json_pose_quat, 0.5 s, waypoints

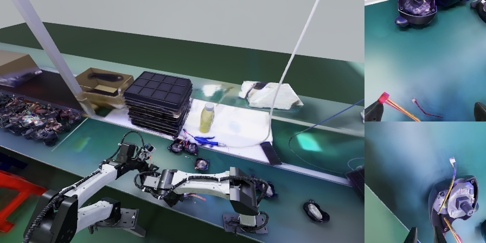R 93 17 81, 17 -13 -98, 75 -62 22, 17. L 251 166 80, 41 -59 -70, -70 -69 17, 93. Camera -118 -3 831, 68 1 -73, 4 -100 2
{"right": {"position": [0.093, 0.017, 0.081], "rotation": [0.096, 0.900, 0.422, 0.050], "gripper": 0.017}, "left": {"position": [0.251, 0.166, 0.080], "rotation": [0.222, 0.862, -0.325, 0.321], "gripper": 0.093}}

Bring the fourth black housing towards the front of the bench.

{"right": {"position": [0.090, 0.013, 0.120], "rotation": [0.060, 0.911, 0.400, 0.081], "gripper": 0.018}, "left": {"position": [0.319, 0.116, 0.091], "rotation": [0.158, 0.867, -0.302, 0.363], "gripper": 0.094}}
